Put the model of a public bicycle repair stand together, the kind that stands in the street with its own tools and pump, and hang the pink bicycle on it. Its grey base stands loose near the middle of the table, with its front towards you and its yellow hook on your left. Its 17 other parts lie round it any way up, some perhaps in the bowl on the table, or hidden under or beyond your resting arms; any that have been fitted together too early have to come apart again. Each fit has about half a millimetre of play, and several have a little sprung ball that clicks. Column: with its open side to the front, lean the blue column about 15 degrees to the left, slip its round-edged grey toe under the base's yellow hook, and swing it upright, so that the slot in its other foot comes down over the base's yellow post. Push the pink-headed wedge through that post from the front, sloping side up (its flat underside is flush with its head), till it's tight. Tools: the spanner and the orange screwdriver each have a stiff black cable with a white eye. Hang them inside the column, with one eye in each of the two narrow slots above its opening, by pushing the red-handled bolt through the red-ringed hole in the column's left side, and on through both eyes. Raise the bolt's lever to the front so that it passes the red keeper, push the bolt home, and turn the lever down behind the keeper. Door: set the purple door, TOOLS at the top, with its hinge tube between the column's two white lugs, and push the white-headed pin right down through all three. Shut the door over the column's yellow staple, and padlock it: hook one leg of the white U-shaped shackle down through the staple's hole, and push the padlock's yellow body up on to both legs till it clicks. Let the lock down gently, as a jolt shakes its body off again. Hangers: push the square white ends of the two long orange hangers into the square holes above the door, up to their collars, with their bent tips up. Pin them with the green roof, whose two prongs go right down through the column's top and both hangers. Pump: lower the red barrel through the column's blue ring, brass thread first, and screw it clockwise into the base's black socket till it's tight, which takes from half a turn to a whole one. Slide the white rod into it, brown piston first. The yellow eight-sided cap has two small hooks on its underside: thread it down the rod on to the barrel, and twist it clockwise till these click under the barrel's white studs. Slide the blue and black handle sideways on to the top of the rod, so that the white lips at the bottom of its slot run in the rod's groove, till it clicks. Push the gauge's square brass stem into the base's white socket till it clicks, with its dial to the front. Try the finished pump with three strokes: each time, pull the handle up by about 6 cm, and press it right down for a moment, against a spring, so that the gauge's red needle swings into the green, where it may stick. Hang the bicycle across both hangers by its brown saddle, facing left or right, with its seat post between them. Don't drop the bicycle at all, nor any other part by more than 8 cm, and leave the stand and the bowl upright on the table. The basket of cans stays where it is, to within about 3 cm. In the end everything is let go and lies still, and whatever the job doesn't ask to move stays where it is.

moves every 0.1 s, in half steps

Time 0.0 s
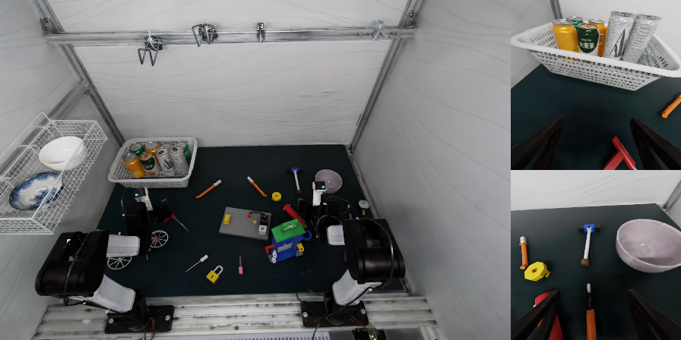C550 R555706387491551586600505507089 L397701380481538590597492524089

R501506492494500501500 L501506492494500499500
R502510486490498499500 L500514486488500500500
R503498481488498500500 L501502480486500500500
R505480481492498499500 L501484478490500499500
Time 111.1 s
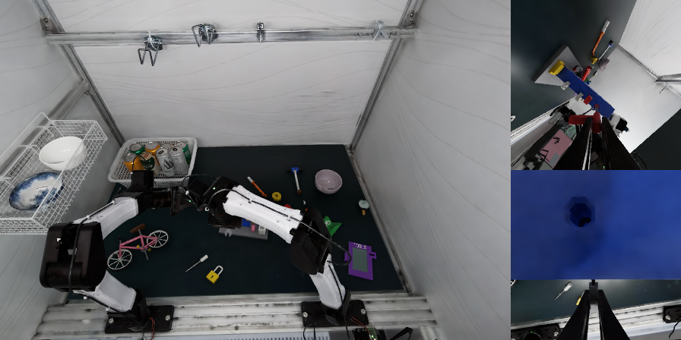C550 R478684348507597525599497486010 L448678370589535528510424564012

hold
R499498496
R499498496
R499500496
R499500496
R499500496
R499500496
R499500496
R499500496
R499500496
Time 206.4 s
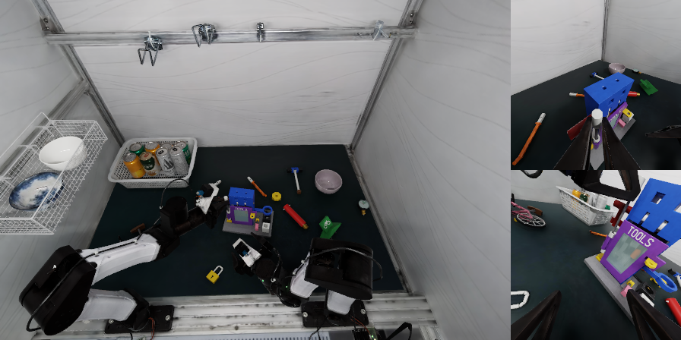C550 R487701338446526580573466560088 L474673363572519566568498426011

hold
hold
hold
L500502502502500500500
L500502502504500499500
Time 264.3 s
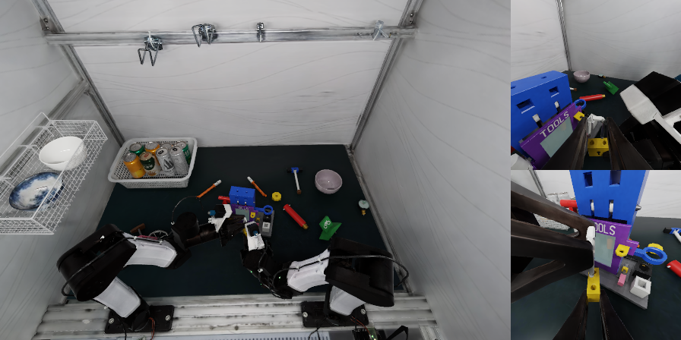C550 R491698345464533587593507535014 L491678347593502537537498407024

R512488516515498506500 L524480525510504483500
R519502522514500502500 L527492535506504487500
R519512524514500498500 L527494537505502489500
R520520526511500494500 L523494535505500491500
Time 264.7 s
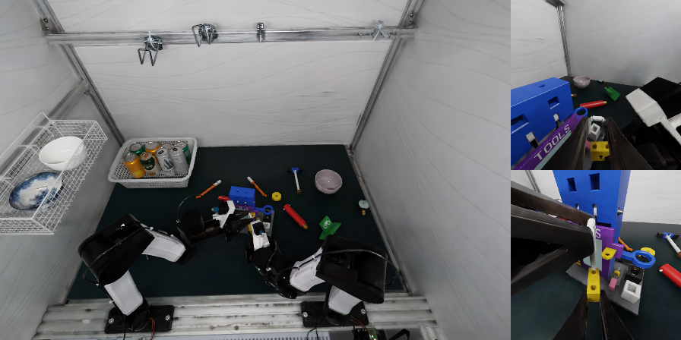C550 R496699348466529590594504534014 L495678351593496536536498407024

R520524526509500493500 L520502532503500494500
R515522520507500493500 L513506522
R508518513505500495500 L510508517
R501510506 L506506511
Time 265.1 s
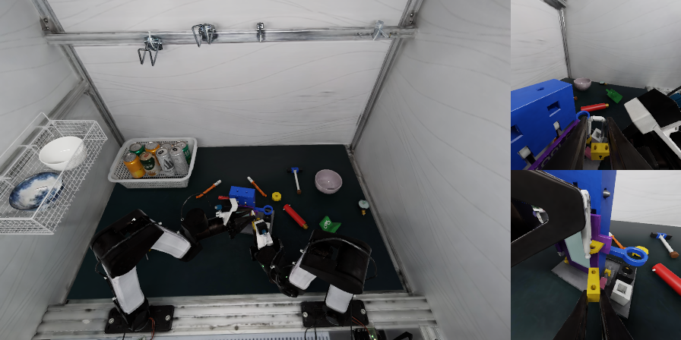C550 R499703352469528591595499533014 L497679354593494536536498407024

R496502503 L503502510
R496502503 L503502510
R496504501 L503502510
R498506500 L503504510
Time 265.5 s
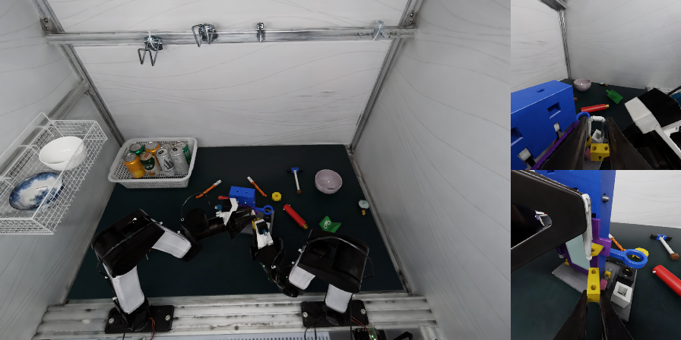C550 R499703352468526591594500533014 L497678354593493535535498407024

R498508500 L503504510
R498508500 L501506506
R498504500 L501504504
hold
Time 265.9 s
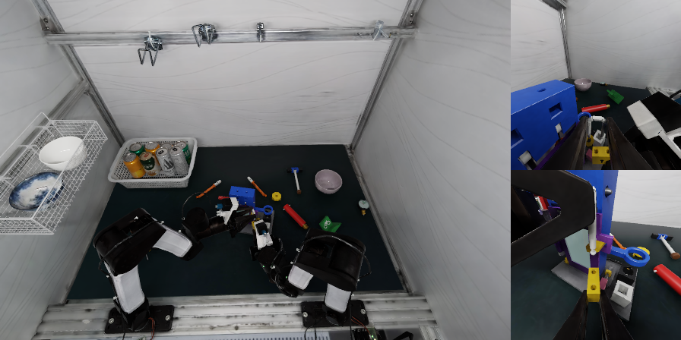C550 R499704352468527591594499533014 L497679355593493536536498407024

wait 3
L498498500
L498496500502500498500
L498502500
L498506500
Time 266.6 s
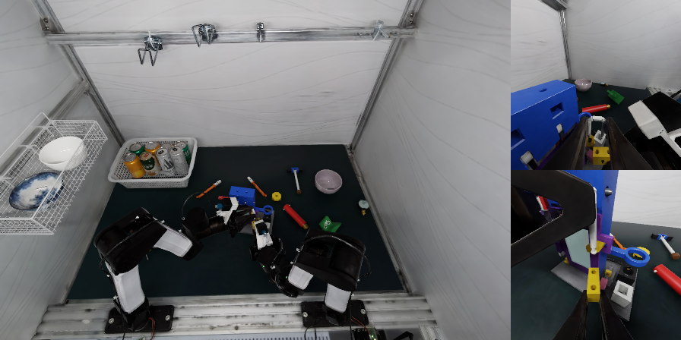C550 R499704352468527591594499533014 L497679355593493536536498407024

L498506498
hold
L498496498
L500498498
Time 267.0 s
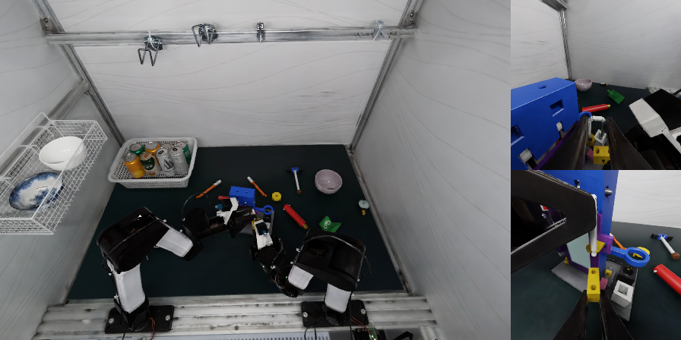C550 R499704352468527591594499533014 L497680355593492536536498407024

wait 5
L500502498
hold
L498502498
hold
hold
hold
hold
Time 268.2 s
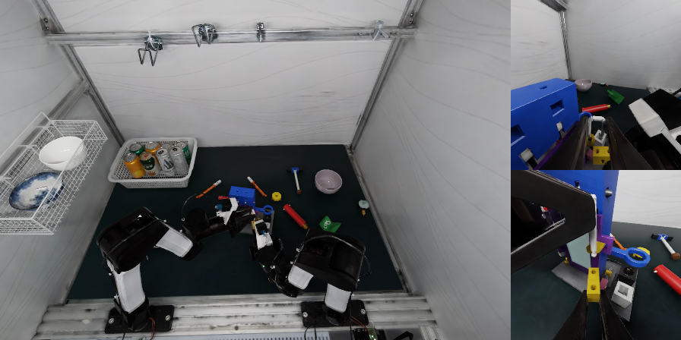C550 R499704352468527591594499533014 L497680355593492536536498407024

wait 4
L501496496
L503496494
L503502495
L502508498
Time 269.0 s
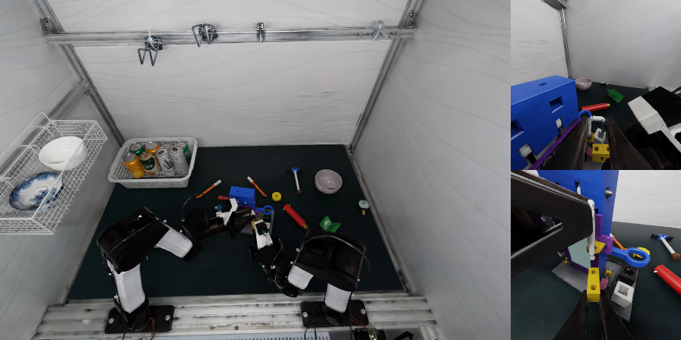C550 R499704352468527591594499533014 L497680355593493536536498407024

L500510500
L502516500498500500500
L502516500
L502510500
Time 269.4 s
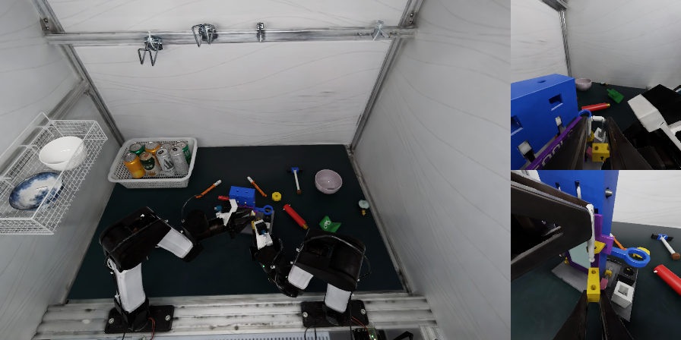C550 R499704352468527591594499533014 L497681355593492535535498407024

L502510500
L502510500
L504510499
L504510497
L502510500
